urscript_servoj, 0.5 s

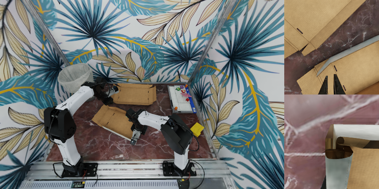R joints 47 110 72 -53 -2 -109, 222 -54 16, -5 2 -100, 41 91 0, 9. L joints -13 113 100 -61 17 32, 418 159 124, 17 -33 -93, -75 -65 10, 7. Camera -38 -64 798, 62 -1 -78, -1 -100 1
servoj([0.8248, 1.9133, 1.2579, -0.9263, -0.0331, -1.8996]) # right
rq_move(232) # right
servoj([-0.2297, 1.9731, 1.7450, -1.0659, 0.2908, 0.5567]) # left
rq_move(235) # left

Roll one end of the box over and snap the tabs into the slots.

servoj([0.8308, 1.9175, 1.3043, -0.9429, 0.0194, -1.9024]) # right
rq_move(255) # right
servoj([-0.2035, 1.9066, 1.6607, -0.9746, 0.1194, 0.1371]) # left
rq_move(255) # left
